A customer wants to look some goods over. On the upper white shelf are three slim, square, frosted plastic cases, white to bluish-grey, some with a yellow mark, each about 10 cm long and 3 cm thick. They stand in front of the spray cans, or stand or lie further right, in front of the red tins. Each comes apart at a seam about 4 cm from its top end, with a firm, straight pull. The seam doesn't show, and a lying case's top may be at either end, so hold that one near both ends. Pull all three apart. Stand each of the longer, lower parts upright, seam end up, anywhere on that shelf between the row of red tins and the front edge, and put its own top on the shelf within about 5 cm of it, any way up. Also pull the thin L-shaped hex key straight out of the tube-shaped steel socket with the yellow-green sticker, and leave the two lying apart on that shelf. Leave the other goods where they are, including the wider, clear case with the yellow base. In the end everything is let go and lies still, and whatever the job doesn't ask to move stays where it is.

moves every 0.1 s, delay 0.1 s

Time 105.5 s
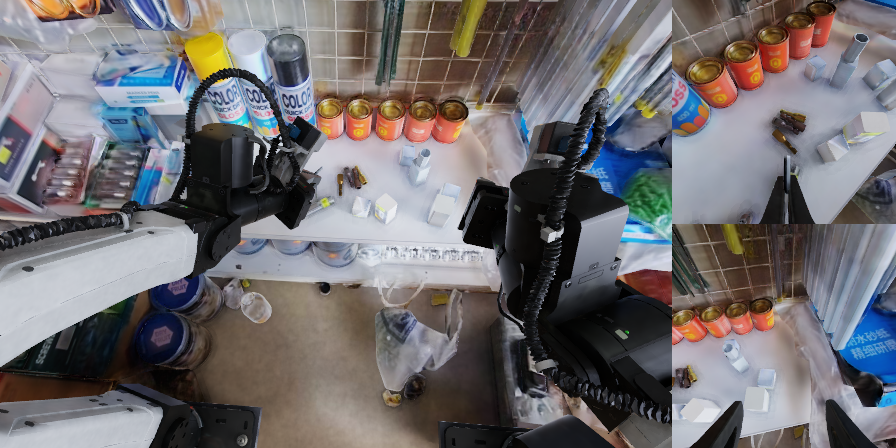C562 R554591312521548585597502475060 L490614332557554562571505430003

R509492480480491501500 L501489503
R511491478478490501500 L501496501
R512488481482492501500
R510483481482491502500
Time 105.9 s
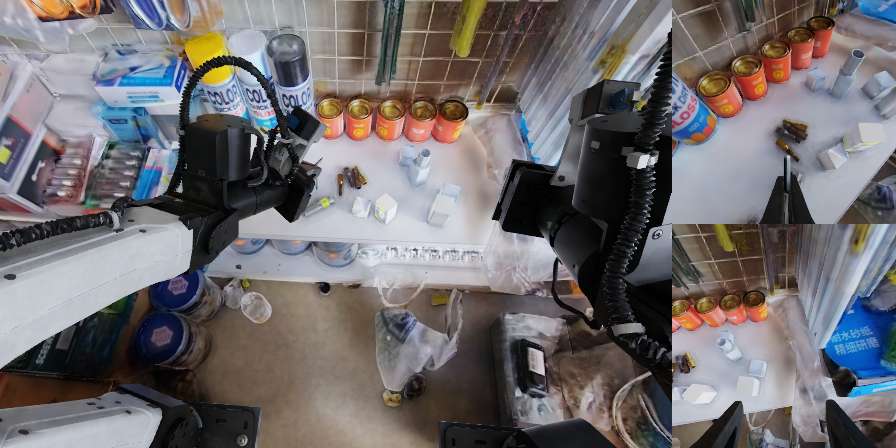C562 R559584310519558580597500477060 L490611333558552563571506430003

R509486478479490503500
R509489480481492503500
R509484479481491504500
R507487476480490505500
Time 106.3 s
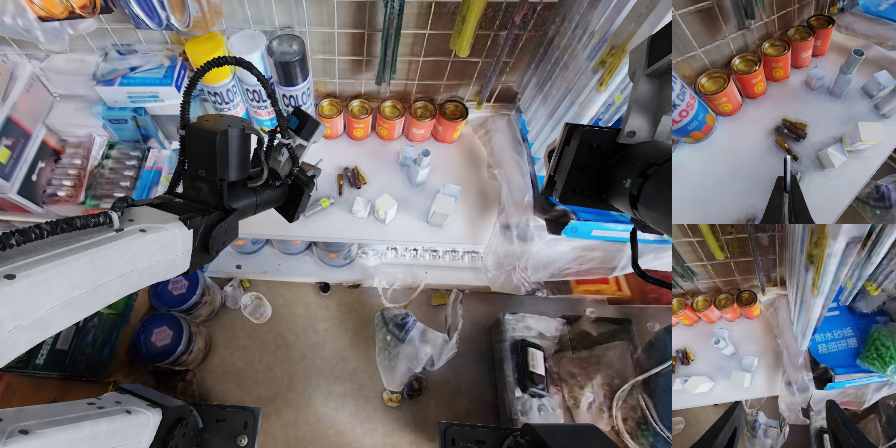C562 R564575309516567573598499480060 L490612333558553562571505430003

R506490479482492504500
R503491478484492505500
R499496476484492505500
R502493478485493505500
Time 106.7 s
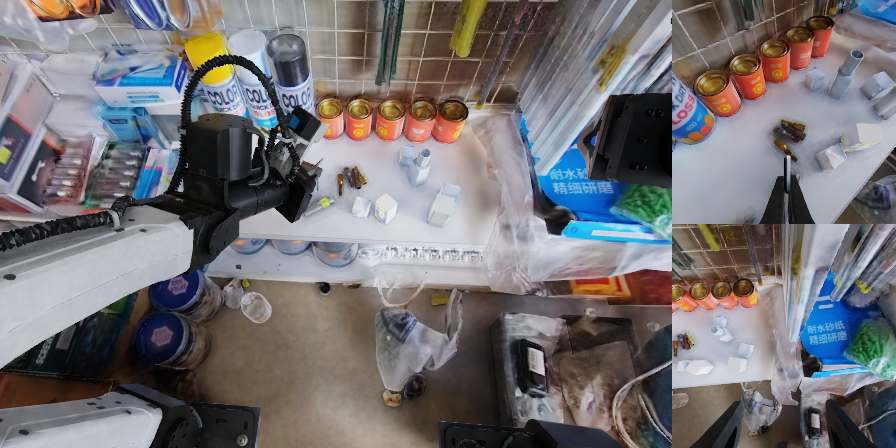C562 R569568307512576564599498485060 L490611333558553562571505430003

R500494480487494505500
R498497480488494505500
R496499481489494505500
R497499481490495505500
